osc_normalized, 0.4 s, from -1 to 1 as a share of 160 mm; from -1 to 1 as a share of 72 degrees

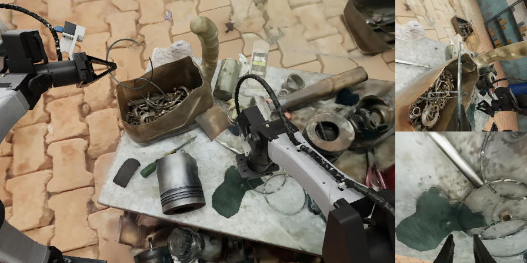R 308 -164 53, -2 -1 -100, 31 -95 0, 25. L 483 231 261, 54 -78 -32, -32 -54 78, 1. Camera 61 -34 776, 45 5 -89, 10 -99 0

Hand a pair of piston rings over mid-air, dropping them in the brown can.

[0.000, 0.000, 0.000, 0.000, 0.000, 0.000, 0.43, 0.001, -0.001, 0.005, -0.001, 0.000, -0.003, 1.00]
